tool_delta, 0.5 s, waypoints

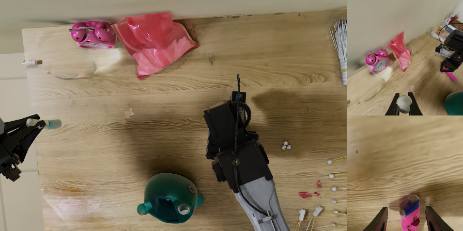R 85 793 -165, 0 100 -6, 99 -1 -11, 54. L -268 579 -94, 70 47 55, 70 -26 -67, 13. Camera 809, -5 99 -13, 100 5 0

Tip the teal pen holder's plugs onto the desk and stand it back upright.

R470505445523534474509 L500500500500500500487
